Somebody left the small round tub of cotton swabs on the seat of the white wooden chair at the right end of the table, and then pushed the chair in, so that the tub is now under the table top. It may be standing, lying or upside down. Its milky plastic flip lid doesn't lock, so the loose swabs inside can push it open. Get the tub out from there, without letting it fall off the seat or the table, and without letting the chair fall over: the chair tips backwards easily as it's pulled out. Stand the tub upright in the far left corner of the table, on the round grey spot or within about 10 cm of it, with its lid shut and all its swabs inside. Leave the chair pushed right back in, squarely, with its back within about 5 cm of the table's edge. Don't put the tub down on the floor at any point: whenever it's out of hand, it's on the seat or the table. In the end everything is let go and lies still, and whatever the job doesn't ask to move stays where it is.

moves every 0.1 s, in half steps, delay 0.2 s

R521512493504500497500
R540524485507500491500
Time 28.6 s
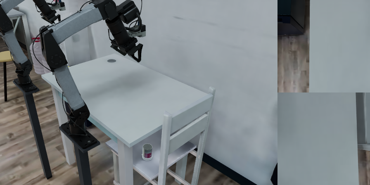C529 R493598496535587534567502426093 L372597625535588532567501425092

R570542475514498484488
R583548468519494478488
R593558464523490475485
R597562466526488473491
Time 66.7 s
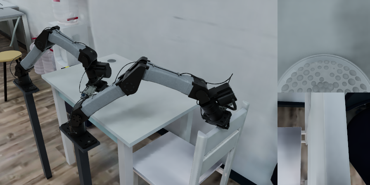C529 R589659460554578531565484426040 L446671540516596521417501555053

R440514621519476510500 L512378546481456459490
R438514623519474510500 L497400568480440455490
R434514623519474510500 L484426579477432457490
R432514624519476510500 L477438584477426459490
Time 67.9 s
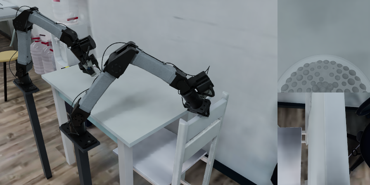C529 R574658480553578533567484428040 L436650571544587523417549475053

R421516615516478514500 L474468589470428448490
R421516615516478514500 L472470591470428448490
R421516613516478514500 L474470591471428446490
R419516613516478514500 L474474589471432446490
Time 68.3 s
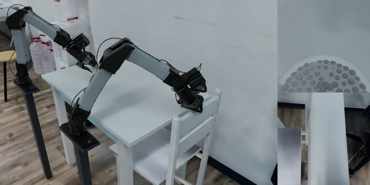C529 R568658487553578533568485428040 L431650584555578531445561443053

R419516613517476512500 L474476589471434444490
R417516610516476514500 L473482587473438444490
R417516610514476514500 L473486585473440444490
R422516605514478514500 L473492585475444442490
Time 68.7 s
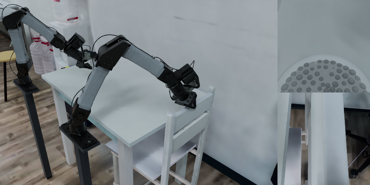C529 R562658495553578534568485429040 L427650598561568541485561422053

R425516599514478514500 L473496583475446442490
R434516588516476514500 L472504581475450444490
R438516589518474514500 L472516581475450446490
R440516589520472515500 L470524581474452448490
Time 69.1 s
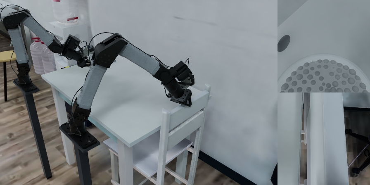C529 R558658500554578532567483428040 L424651612566554553526550417053

R440516589520470515500 L470524579472452448490
R440516589520470515500 L470520575474454450490
R440516589520470517500 L475516571476456451490
R440516589520470517500 L479512558481464459490
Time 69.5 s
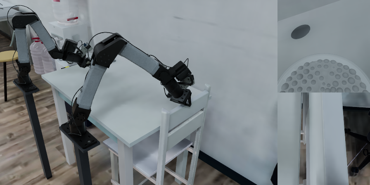C529 R557658500554578531566482427040 L419655626564541565560526424053

R440514589520470517500 L482508546484472468490
R440514589520470517500 L490500529491482477490
R440516589520470517500 L496492518496488485490
R440514589520470517500 L499490510497492490490
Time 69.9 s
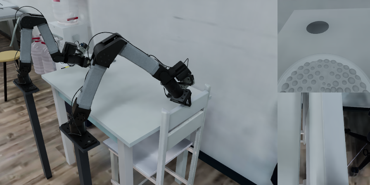C529 R557658500554578531566482427040 L417658634559536572575507434053

R440514589520470517500 L499490510499494492490
R440514589520470517500 L501490510501494494490
R440514589520470517500 L499490510501494494490
R440514589520470517500 L501490508501496496490
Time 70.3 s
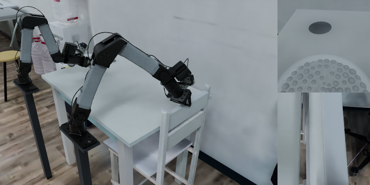C529 R557658500554578531566482427040 L416658635559535573577504436053

R440516589520470517500 L501490506
R440514589520470517500 L503490504
R440514589520470517500 L503492504
R440516589520470517500 L506492503
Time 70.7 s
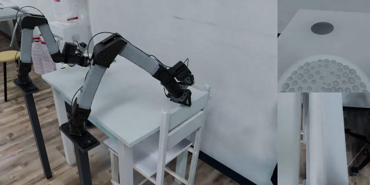C529 R557658500554578531566482427040 L416658636558535574578503437053

R440514589520470517500 L506492503
R440514589520470517500 L506492503
R440514589520470517500 L506492501
R440514589520470517500 L504494501
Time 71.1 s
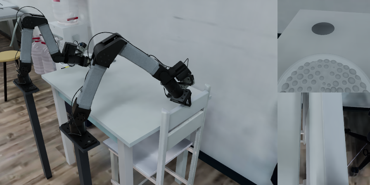C529 R557658500554578531566482427040 L416658636558535574578503438053

R440514589520470517500 L502496500
R440514589520470517500
R440514589520470517500
R457508565515478512508 L516498520
R473502539509486507508 L531498540
R488494515504494502512 L552502569
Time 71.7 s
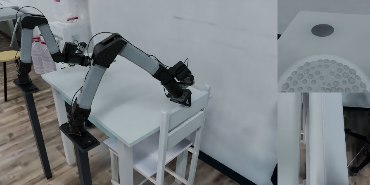C529 R557658500554578531566482427042 L416657637558534574578502438053

R503486490500500498508 L562518581
R500464486 L570524587499506506490
R497448479 L574522586499508504490
R487416476504500501500 L576522586499508504490
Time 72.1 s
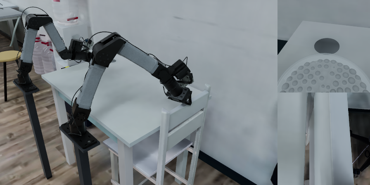C529 R556657501554578532567483428055 L423655648556532577581501441053

R481386471512500498500 L575522588499510504490
R472374464527500495500 L576522586499510504490
R463380459536500499500 L574522586499508506490
R462412467536498503500 L571526578499508506490
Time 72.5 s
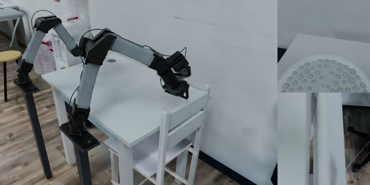C529 R551644498552579534568487427056 L437656667556532577581501441053

R466444480531498506500 L566528571499508504490
R479484493521496509500 L550546551499508504490
R486508496511498509500 L536564535499508504490
R495520495505500509500 L522572515497508506490
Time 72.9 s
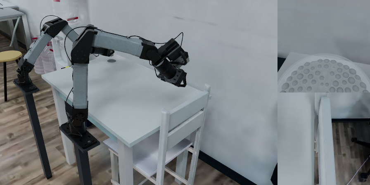C529 R546626493555570545567496426056 L448657681556532577581501441053

R497522494503500508500 L514572502497506506490
R497522492503500508500 L508556497498506504490
R497522492503500508500 L508542497500506502490
R499522492501502508500 L508530497
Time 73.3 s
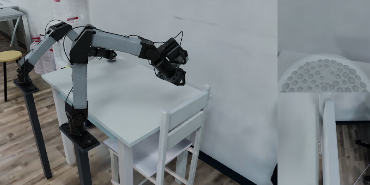C529 R545625494554569548568499426056 L450665685556534576580501440053

R499522496499500506500 L508524497
R498520498 L506522497
R500518498 L506522497
R502512498 L506522497
